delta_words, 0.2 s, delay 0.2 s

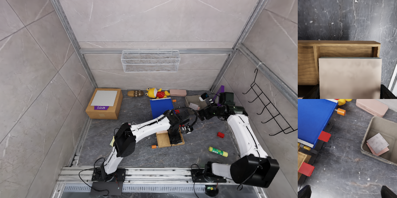R 343 658 453, -31 77 56, 87 -1 49, 92. L 161 760 318, 20 98 1, 14 -2 -99, 76. Camera 892, 0 76 65, 100 0 0

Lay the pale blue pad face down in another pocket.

R open 1 L right 13 down 7 away 4 tipaway 1 cw 1 tipright 4 close 42
